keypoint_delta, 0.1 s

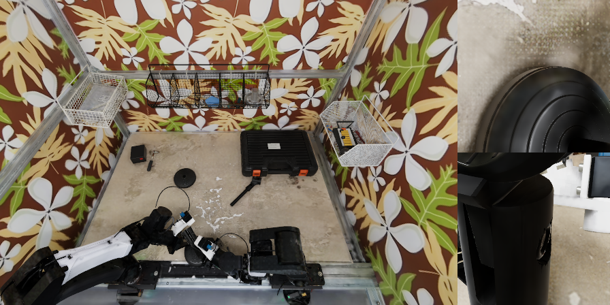R -136 806 194, -84 20 50, 51 -2 86, 34. L -171 854 208, 71 70 -1, 49 -51 -70, 0. Camera 889, -1 79 62, 100 2 0

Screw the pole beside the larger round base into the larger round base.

R511489524485486438464488457 L489513490486512493484512492
